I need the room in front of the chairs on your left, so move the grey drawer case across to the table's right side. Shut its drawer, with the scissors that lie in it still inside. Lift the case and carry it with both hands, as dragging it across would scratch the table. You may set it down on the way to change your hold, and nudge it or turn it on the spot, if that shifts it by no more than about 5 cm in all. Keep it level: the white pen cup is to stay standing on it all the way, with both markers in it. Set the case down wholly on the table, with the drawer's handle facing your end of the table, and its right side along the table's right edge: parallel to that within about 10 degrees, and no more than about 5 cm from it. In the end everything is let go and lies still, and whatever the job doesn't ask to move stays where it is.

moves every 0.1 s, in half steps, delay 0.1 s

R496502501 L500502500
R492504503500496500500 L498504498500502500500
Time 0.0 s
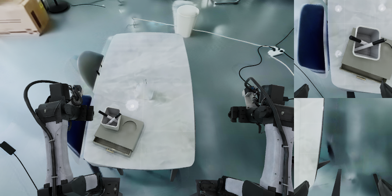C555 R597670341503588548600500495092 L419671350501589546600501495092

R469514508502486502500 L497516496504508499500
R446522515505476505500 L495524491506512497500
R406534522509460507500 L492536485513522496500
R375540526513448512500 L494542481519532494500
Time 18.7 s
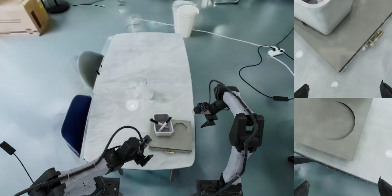C555 R566723363444582489479498598091 L491726324560569540558498418091

L502478516507494495500
L500482516507494495500
L500482516506494497500
L500482516506494497500
L500482514506494497500
L500484514506494497500
L498484514506494497500
L498484514506494497500
L498484514506494497500
L498484514506494497500
L498484514506494497500
L500486512506494497500
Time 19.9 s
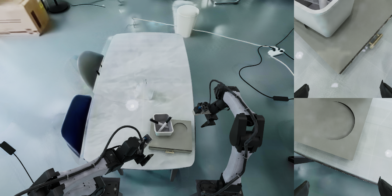C555 R566723363444583490479498598091 L491725325560568541558498419091

L500488512504494499500
L501490510504496499500
L501492508
L499496506
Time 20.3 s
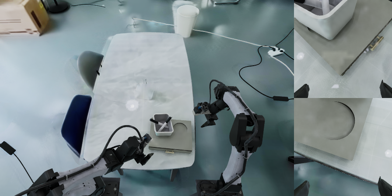C555 R566723363444583490479498598091 L491724326560567543559499419091

L499496506
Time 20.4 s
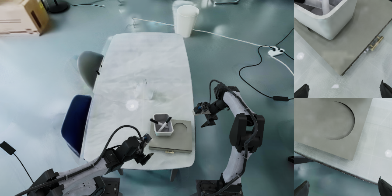C555 R566723363444583490479498598091 L491724326560567543559499419091

done
